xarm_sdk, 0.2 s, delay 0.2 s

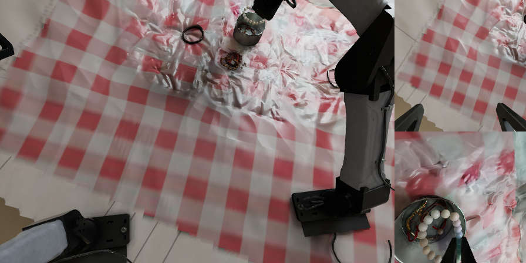R 592 -211 90, 49 2 -87, 73 -56 40, 7. L 277 351 309, 48 1 -88, 0 -100 -1, 92. Camera 48 73 547, 32 -9 -94, -11 -99 6
right.set_servo_cartesian([591.9, -211.2, 89.9, 155.4, -16.7, 59.9])
right.set_gripper_position(64)
left.set_servo_cartesian([276.9, 351.3, 309.2, -179.2, -28.8, -0.5])
left.set_gripper_position(850)

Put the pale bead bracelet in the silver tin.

right.set_servo_cartesian([586.4, -204.5, 91.8, 156.8, -17.2, 61.1])
right.set_gripper_position(0)
left.set_servo_cartesian([276.8, 351.3, 309.3, -179.2, -28.9, -0.6])
